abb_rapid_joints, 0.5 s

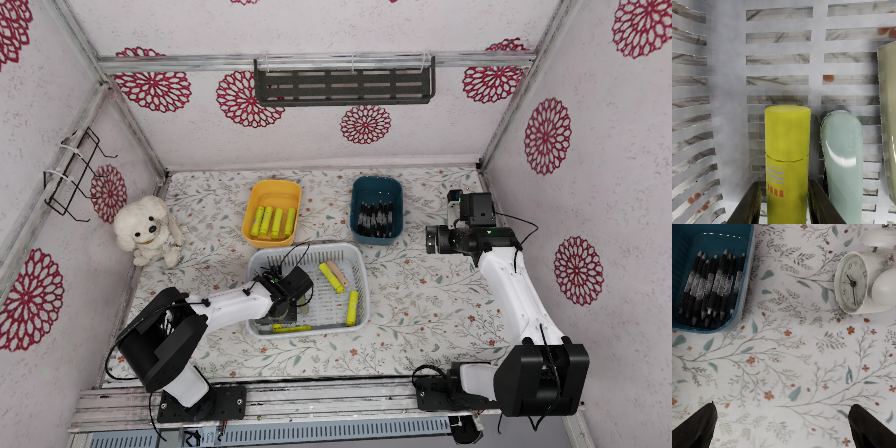R joints 0 75 64 -44 -1 -1, 339 -306 194, 56 0 -83, 1 -100 1, 91. L joints -46 94 49 -38 -15 -47, 219 143 17, 23 13 -96, 4 -99 -12, 33. Camera -113 1 951, 55 -3 -83, -4 -100 1
T_ROB_R: MoveAbsJ [-0.2,75.5,64.1,-44.1,-1.4,-1.2], vmax, fine, tool0;
T_ROB_R: g_MoveTo 91.0;
T_ROB_L: MoveAbsJ [-46.1,94.1,48.7,-38.4,-14.7,-46.8], vmax, fine, tool0;
T_ROB_L: g_MoveTo 33.1;

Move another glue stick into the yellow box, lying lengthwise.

T_ROB_R: g_MoveTo 91.8;
T_ROB_L: MoveAbsJ [-46.1,94.1,49.2,-39.3,-14.7,-46.9], vmax, fine, tool0;
T_ROB_L: g_MoveTo 13.0;
